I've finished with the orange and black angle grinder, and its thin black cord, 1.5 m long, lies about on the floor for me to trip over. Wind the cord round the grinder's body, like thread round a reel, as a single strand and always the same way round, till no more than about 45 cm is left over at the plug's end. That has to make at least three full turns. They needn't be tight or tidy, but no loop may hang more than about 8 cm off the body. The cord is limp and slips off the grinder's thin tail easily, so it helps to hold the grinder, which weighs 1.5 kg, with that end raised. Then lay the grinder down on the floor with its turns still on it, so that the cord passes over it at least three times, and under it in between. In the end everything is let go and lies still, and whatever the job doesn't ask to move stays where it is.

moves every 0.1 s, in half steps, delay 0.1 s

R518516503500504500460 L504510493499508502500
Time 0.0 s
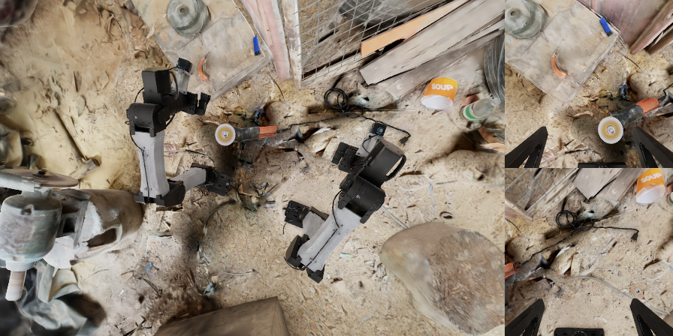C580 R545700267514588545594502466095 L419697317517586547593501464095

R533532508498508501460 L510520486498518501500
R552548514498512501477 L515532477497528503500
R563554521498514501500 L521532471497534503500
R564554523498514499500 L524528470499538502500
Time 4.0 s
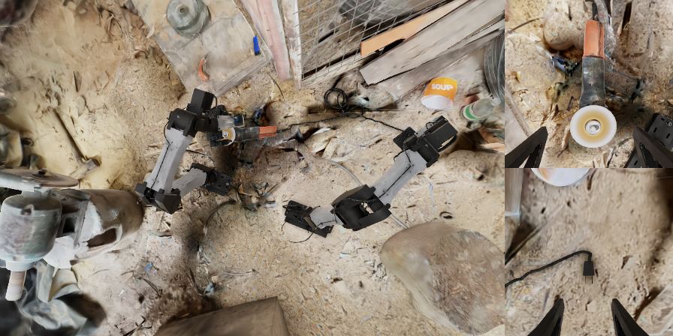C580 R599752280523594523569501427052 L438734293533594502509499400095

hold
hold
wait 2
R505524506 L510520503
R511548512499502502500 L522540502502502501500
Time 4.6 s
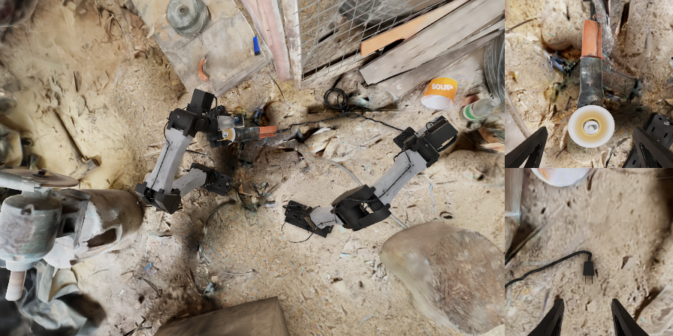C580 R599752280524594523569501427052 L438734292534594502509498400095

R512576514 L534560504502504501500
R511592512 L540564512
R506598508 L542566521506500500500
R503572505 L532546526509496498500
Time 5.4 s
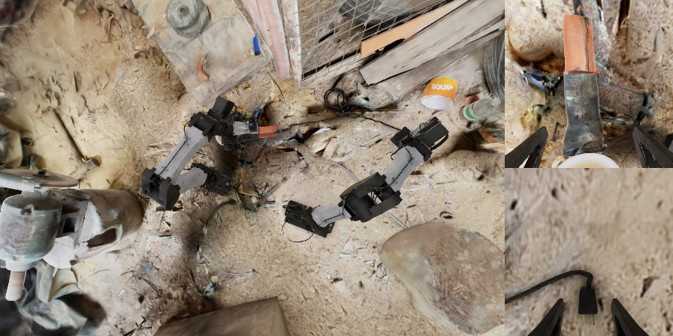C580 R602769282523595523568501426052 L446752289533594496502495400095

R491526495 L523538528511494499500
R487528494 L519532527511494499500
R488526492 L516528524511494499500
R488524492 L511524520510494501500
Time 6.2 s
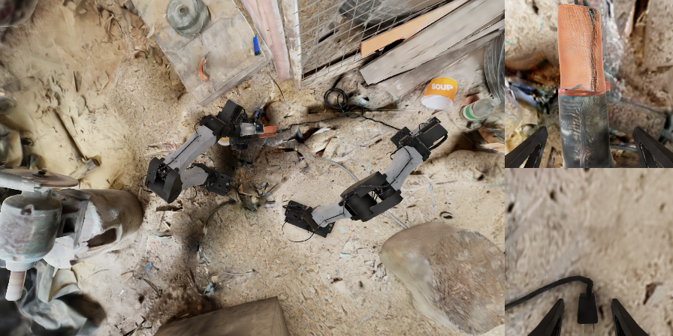C580 R603771283525594524568501426052 L451763291534594498502497400095

R486518492 L506518514506496502500
R486518492497500503460 L502512513506496502460
R488518492497500503460 L502506515506496502460
R490514493498500501468 L500504515506494502460
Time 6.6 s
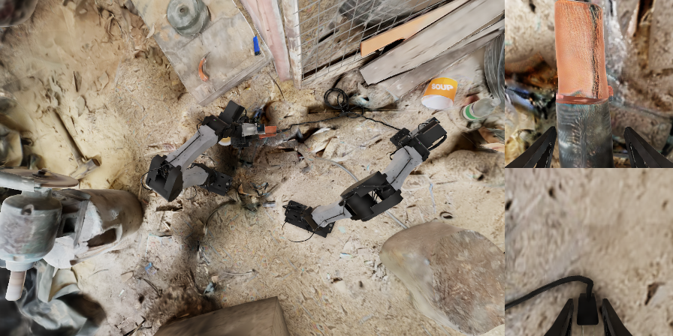C580 R603772283524594524568501426027 L452765291534594498503497400066

R492512493498502501479 L500504506503496503460
R492512493497502503480 L499502502501496502460
R490512491495502503480 L499502504501496502460
R490512491495500503490 L499502504501496502460
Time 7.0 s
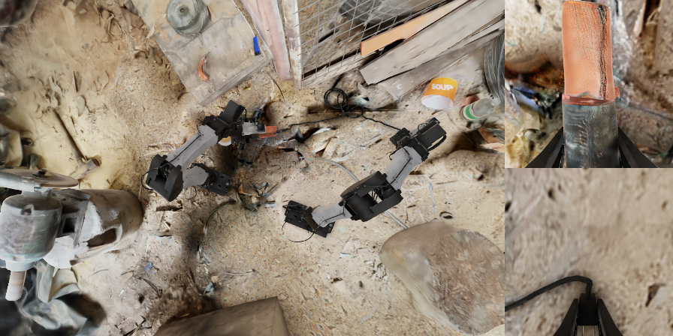C580 R603772283525594524567501426021 L452765292534594500503499400052

R490512491495500503490 L499502504
R491512489494500505490
R491510489494500505490
R491512489494500505490
R490512491494500505490
R490510491494500505490
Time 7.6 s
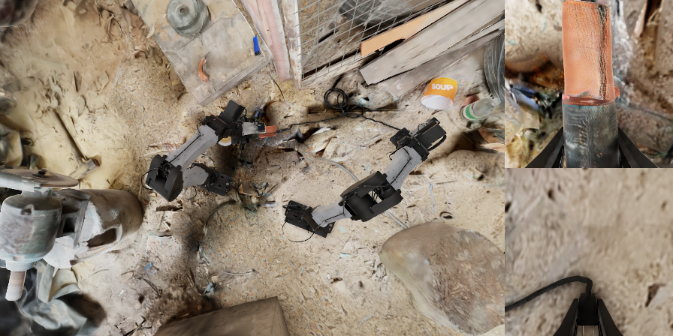C580 R603772283525594525567501426021 L452765292534594500504499400052

R490510491495500503490
R491510489
R492510491
R490510491
R491510489
R491480489 L499478504
R491448489 L499454504
R496394486498502499490 L496412505502496499490
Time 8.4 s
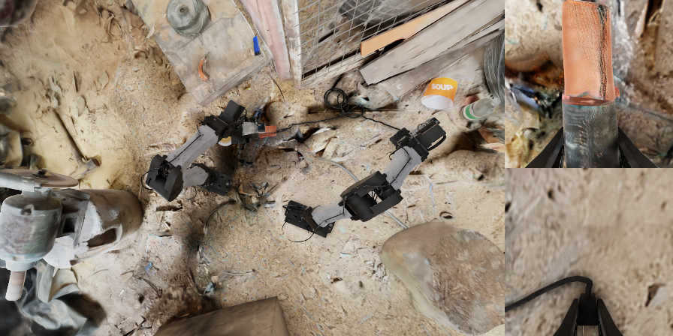C580 R603772283525594524567501426021 L452765292533594500505498400052

R501340484501504496490 L491368508506494495490
R525306474514512475490 L484338526516480480490
R548290466524520455490 L481316551532468462490
R558310446527528445490 L472318565542456452490
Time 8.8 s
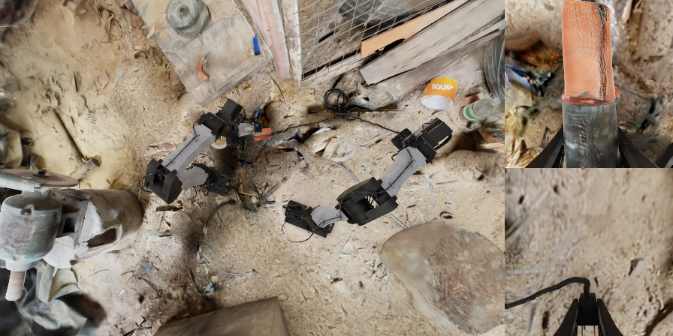C580 R600759279524595520566499425021 L446757289526596497511493401052

R566340434526532441490 L467330561542454452490
R573358436527534439490 L469340553540458451490
R577354444530532436490 L475338555543460448490
R585338446534532429490 L476328566552460445490
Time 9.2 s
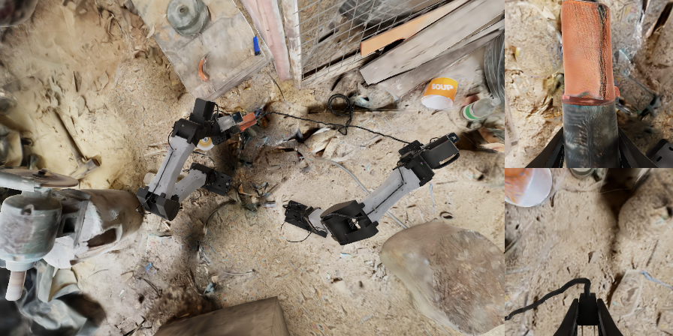C580 R605743266544587520554492416021 L434744294533593514538500408052

R588324443535532425490 L476316579560460445490
R596318424534532422490 L460316590566462447490
R600320411534530422490 L448320597570464448490
R603324393531528426490 L432332603573468453490
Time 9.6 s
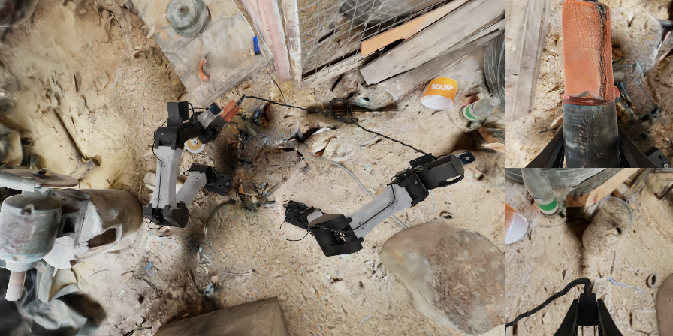C580 R614730254566573518537489408021 L423734299539587531566498425052

R606322383529526425490 L422336606579474461490
R603316385527522425490 L419336611583480468490
R598310387525518422490 L414332620587482474490
R592308388524516421490 L406326626590482479490
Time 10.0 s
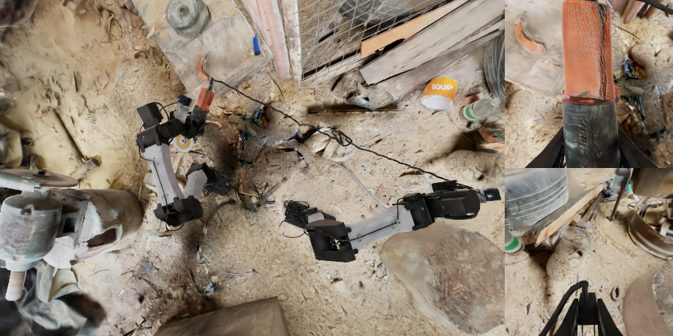C580 R629719232582556510517492402021 L406731305539580547585489448052

R592304388522516421490 L399318628595482483490
R583314406518512426490 L410316619593486488490
R573326430514508433490 L428314608592492494490
R547344468509500442490 L463318587585506501490
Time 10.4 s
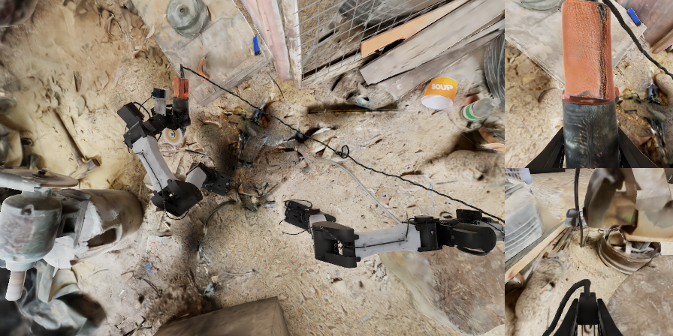C580 R640709211592539501502497400021 L388729315532572562594485469052

R529358492507496450490 L491320572580516505490
R515370507505494456490 L506322562579522509490
R512380508505494462490 L508324557576522510490
R511384505505496462490 L506328556576522512490
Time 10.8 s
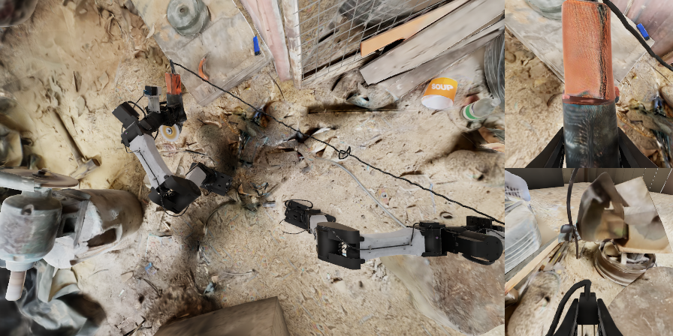C580 R644705208595532501501499400021 L385728318531569566595482474052

R511384503503496463490 L506328556575522514490
R508396502502498465490 L505334554573522515490
R504420501502500473490 L508346548569522514490
R499448498501500482490 L513370539559522511490
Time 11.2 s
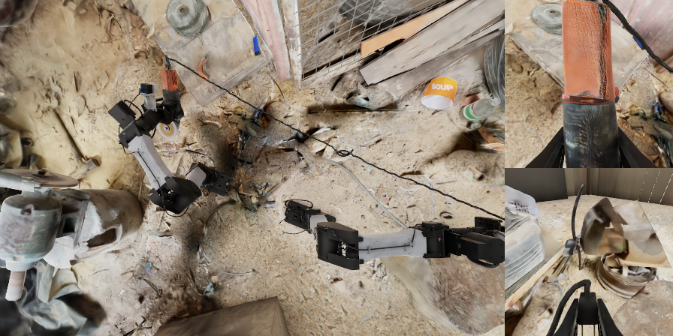C580 R646696209597522503503500400021 L384721321530563572595487472052

R496464499502500488490 L515404534548520506490
R494474498500500494490 L515436527535518502490
R494484498 L510462522525514501490
R496494499 L505474518518510501490
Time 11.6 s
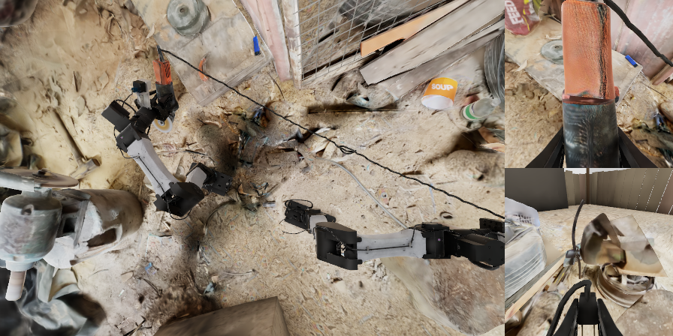C580 R646690209599516503503500400021 L385710324532551580594495466052

R498504499 L504480516514508502490
R500510500 L500486513510506501490
R500510500 L500494508506504502490
R500510500 L499498504
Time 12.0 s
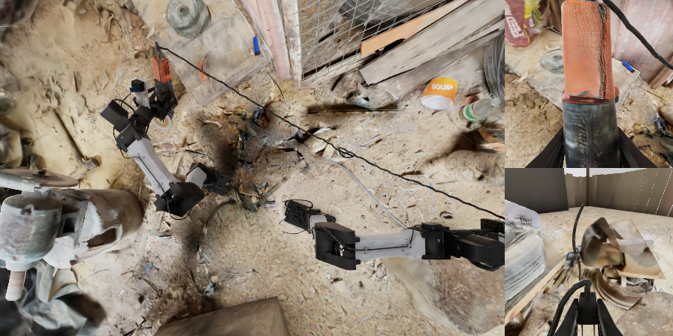C580 R646689209599515503503500400021 L385707325534546582593498463052

R500510500 L499502504
R500510500 L499504502
R500510500 L499504502
R500510500
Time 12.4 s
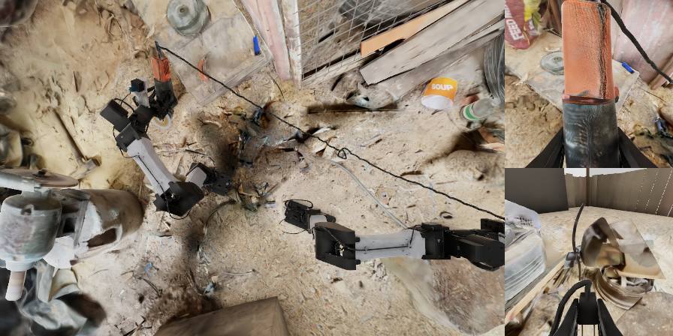C580 R646689209599515503503500400021 L385707326535545582593498462052

R500508500
R500508500
R500506500
R502504501
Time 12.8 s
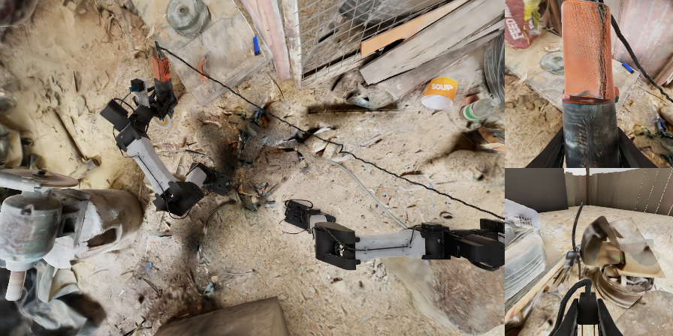C580 R646690209599516503502500400021 L385707326535546582593497462052

hold
hold
hold
hold
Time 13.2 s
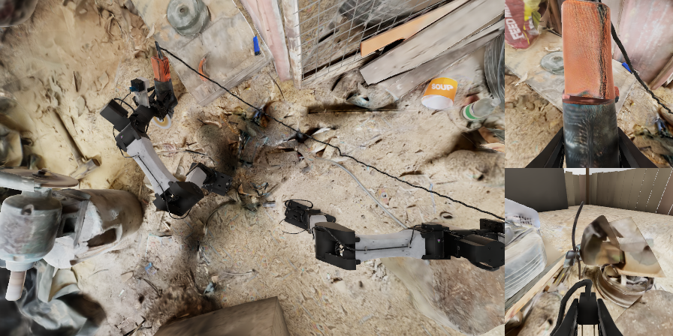C580 R646690209599516502502500400021 L385707326535546582593498462052

hold
hold
hold
hold
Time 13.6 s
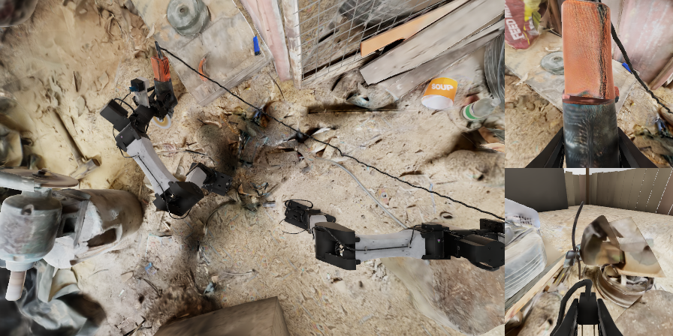C580 R646690209599516502502500400021 L385707326535545582593498462052

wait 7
R474498517500492500490 L507502496
R446492534500486500490 L519502491
R399482559500474500490 L536502484502500499490
R360468583501464498490 L551504478
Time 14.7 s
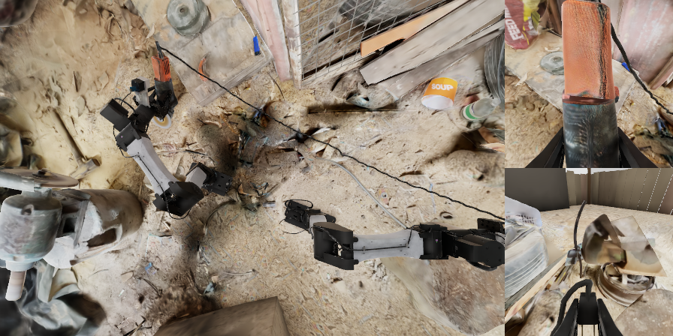C580 R643690210598517505505501400021 L386707326535546582592498462052

R340456600501456496490 L561508470506498495490
R337460604501452498490 L561516472502496494490
R342480601499452504490 L553522476500494494490
R345500600497452510490 L545524482499490496490
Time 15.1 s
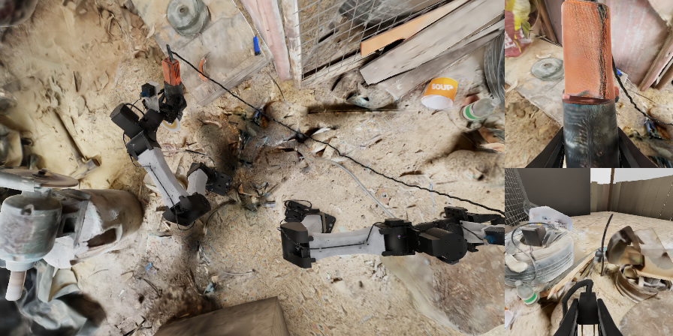C580 R619678224596510525525500403021 L397704321538542582591499458052

R347512600496454513490 L538524486501488496490
R345516598496454513490 L534522489502486499490
R346516596495456515490 L531520493504486499490
R348518590493458515490 L528516496506484502490
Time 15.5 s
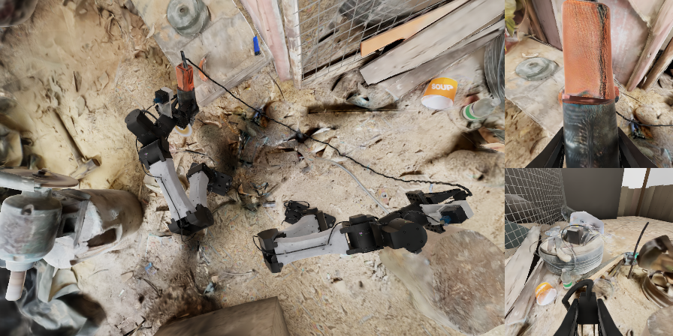C580 R593671241587509548549500413021 L408706316542541581590496456052

R351516585493458515490 L524514497508482502490
R354508577494462513490 L519510499508480502490
R359498560496460507490 L508508500509478505490
R361494546498456506490 L499504504509476505490
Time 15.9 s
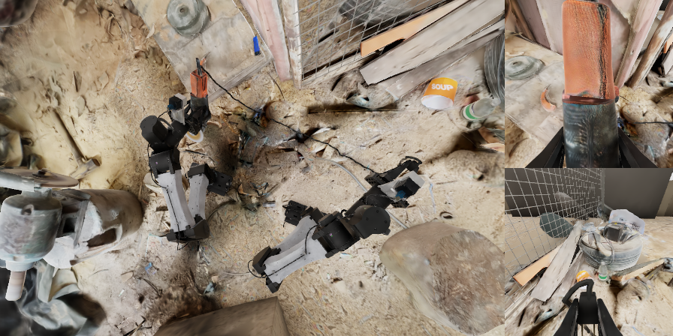C580 R567670259568512572573499432021 L419708311546541579588494452052

R371496534498456506490 L493504504511474505490
R370494536500452506490 L491506503508472507490
R369494540501448504490 L491508502508472507490
R371496541499448504490 L489510503507472506490
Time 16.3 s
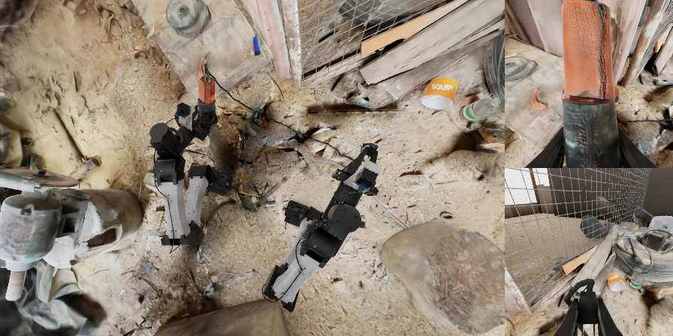C580 R542665267543510590590499457021 L425708305547540579587495451052

R370490538501448502490 L486508506509470505490
R371484539503448503490 L483506509509466505490
R374486546503450503490 L484502512511466505490
R374484552503450503490 L483496514513464504490
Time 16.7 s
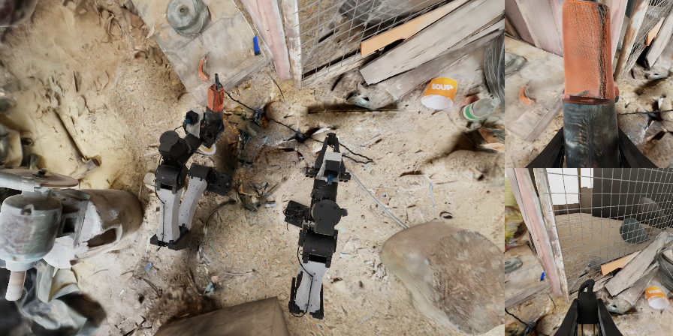C580 R519664274510511599600499490021 L431710299549543576585495448052

R380480581505458504490 L481492521515460505490
R389472605509468505490 L481488530518458503490
R399470628513478506490 L480482538520454502490
R406470639515484507490 L479478544521452498490
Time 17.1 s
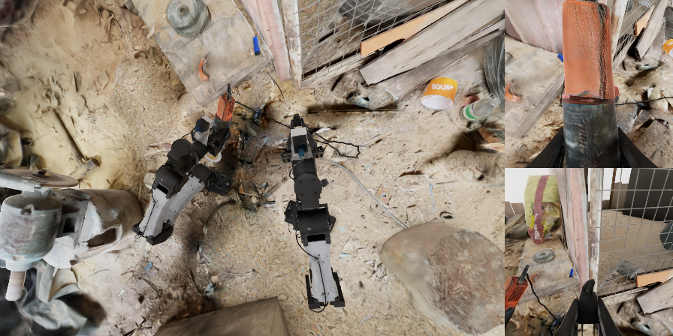C580 R498664288485514598599499516021 L438712292552547571582496443052

R411462638517488507490 L477474548524448497490
R412452634521488508490 L479470550525448495490
R413438631524486509490 L481468549525446495490
R410442632522486511490 L483466549525446493490
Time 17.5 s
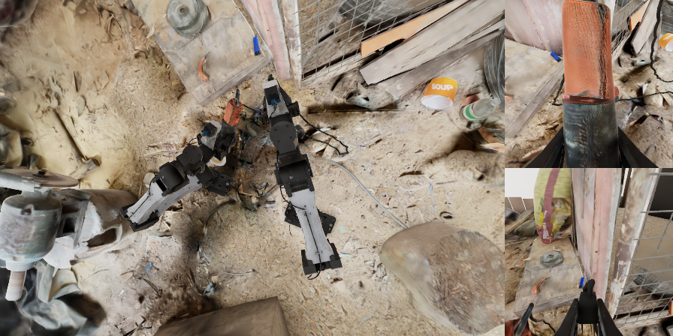C580 R482666314476515596597499524021 L443714288552549570581498441052

R396454623518482510490 L499462544527446493490
R381464613514478508490 L514458538528446492490
R356472582510474507490 L554450529531444488490
R342478559508472507490 L584438527532442483490
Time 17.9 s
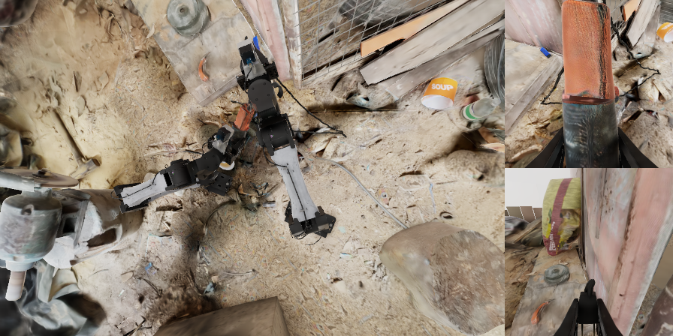C580 R469662335470510595595499530021 L450717285551552568580500439052

R352484500505470504490 L589424585538438478490
R371494455499470502490 L584416644542436471490
R453502419498482501490 L507408692545436470490
R523494402499494502490 L440406701547444476490
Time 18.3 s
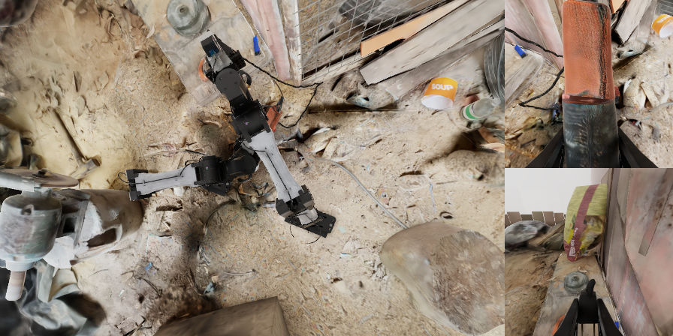C580 R443661339455506589589499545021 L473721287548558566581500441052

R597500398501508502490 L374410669545456482490
R641480400510518507490 L339422640543464488490
R657488407512524508490 L334438603540472493490
R651512414510526507490 L346450581534478498490
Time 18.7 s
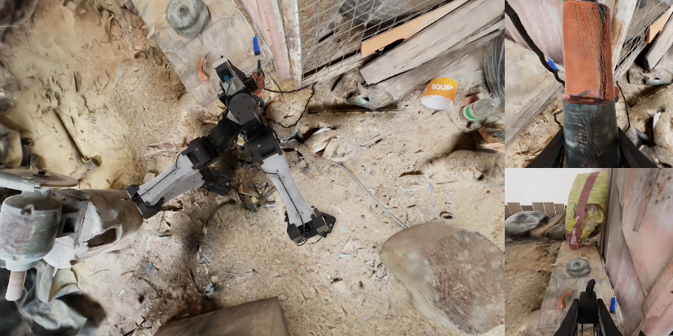C580 R456666324457512590590499543021 L458715310542550576589495454052

R631538405501524504490 L389456558529484500490
R621552396493526502490 L419462540527488502490
R617550387491526502490 L435464530525486501490
R623552380489530501490 L435464529525484501490
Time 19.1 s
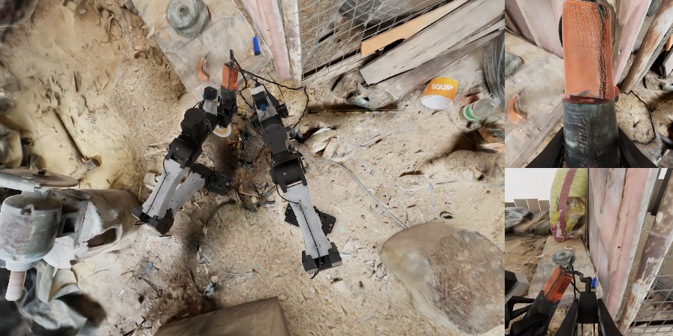C580 R477674309468514594595499532021 L442713317542548577589495455052

R623568380484530499490 L428460533527480502490
R624582385478532498490 L415458539529472502490
R631580389478538498490 L408458541526468504490
R637572391482542499490 L405462545524466505490
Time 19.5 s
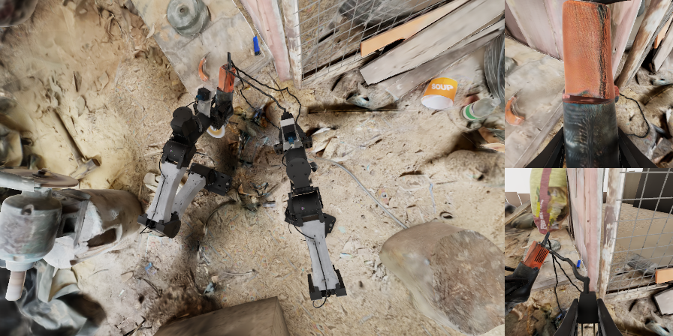C580 R496681290482519596598500518021 L437712316548547574586492449052

R645560399484548499490 L406464543523470507490
R653552408488552498490 L408460541523472507490
R651542414490552499490 L411456540525476507490
R646542418490550499490 L417452540527478508490
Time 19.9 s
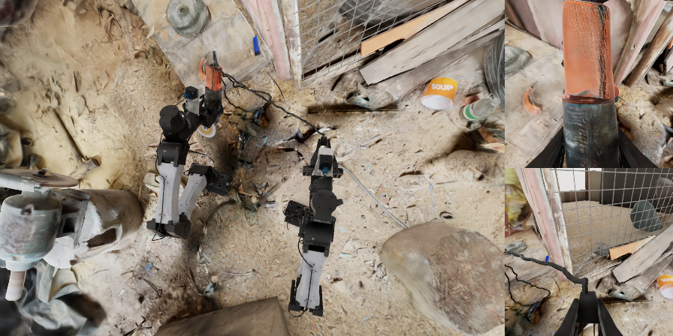C580 R522683272512519597599499488021 L427713317544548576589491455052

R636542422491546502490 L421450539524482509490
R629536424493542502490 L424450538524486509490
R629530426498540501490 L421452539522486511490
R627526432500538500490 L420454537521486513490
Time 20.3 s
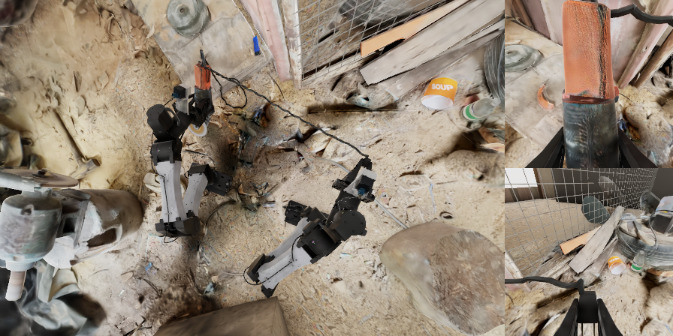C580 R549685257546520586589498454021 L418712319543547577589490457052

R641526434500542500490 L419460534519486514490
R653520429502548499490 L415468533515484513490
R655512427504548495490 L420474530513488512490
R668506413502560492490 L418480530509484511490
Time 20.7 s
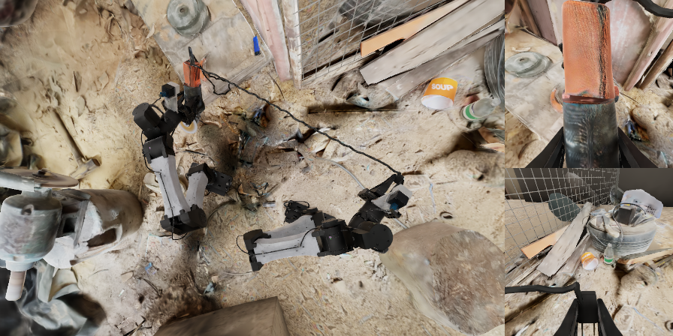C580 R571687247564522574576500435021 L410709321543544579589492456052

R669504409504562493490 L417486525507486512490
R669496404505566489490 L427486520505490512490
R668482398507570485490 L432486517503494509490
R674468387505576483490 L430490517504494507490
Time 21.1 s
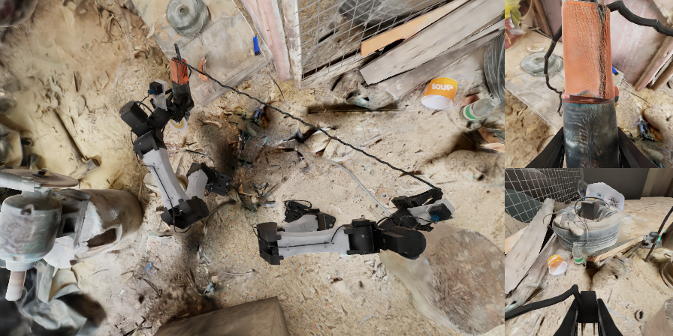C580 R597693236580525555557501418021 L400708323538545581591494460052

R667464387506576481490 L433492513504496507490
R660456391506572479490 L445496509
R636458403506564481490 L461494505501504502490
R609462414505554483490 L474492503502508501490
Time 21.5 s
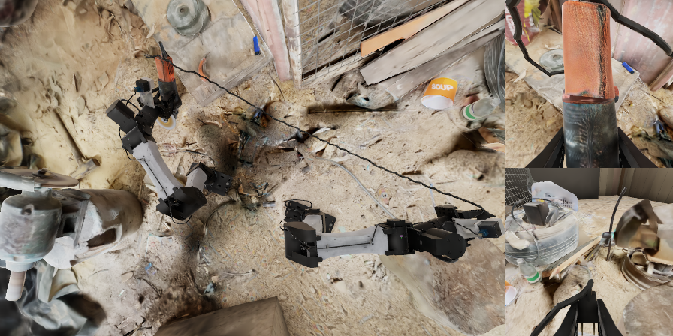C580 R625694221594524525526499403021 L388708325532547582594497465052

R561466441505538485490 L492492500502508499490
R527466460505524485490 L503492497503508497490
R505470476506514487490 L509494497504508495490
R501476484505510489490 L512496495504508493490
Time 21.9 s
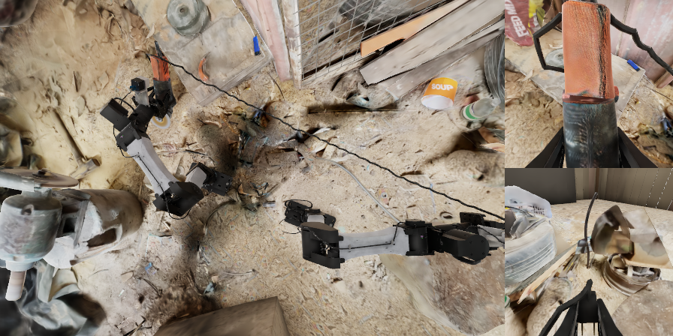C580 R636693214597520509510499400021 L384708326531548582594500465052

R500480487505508491490 L511494497504506493490
R500482487504506493490 L509494498502504492490
R498486491504504495490 L507496498502504494490
R497490495 L504498499
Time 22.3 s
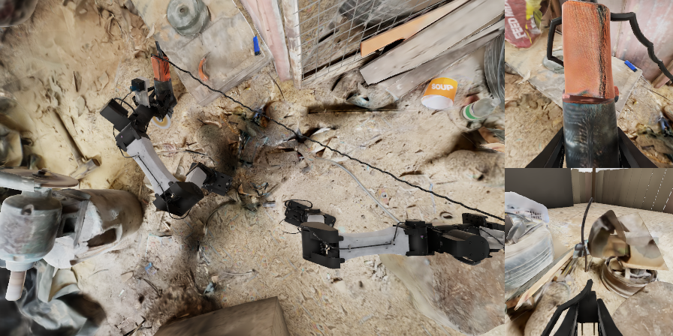C580 R636691213598518507507500400021 L385707326533547582593500463052

R498492499
R498494501
R498496501
R498496501
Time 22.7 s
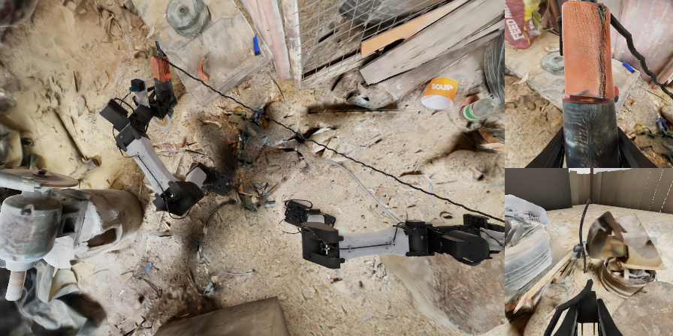C580 R637690212598517506506501400021 L385707326534546582592498462052

R498496501
R498496501
R498496501
R498498501
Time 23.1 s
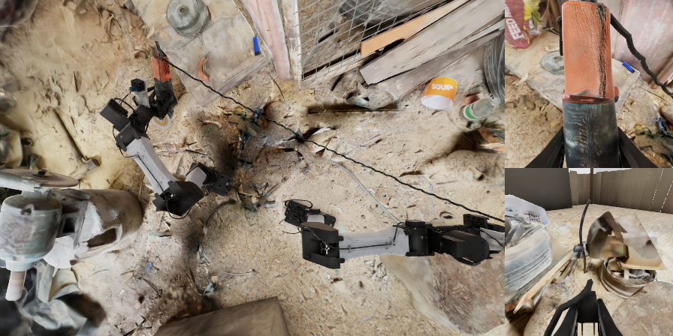C580 R636690212598517506506501400021 L385707326535546582592498462052

hold
hold
hold
hold
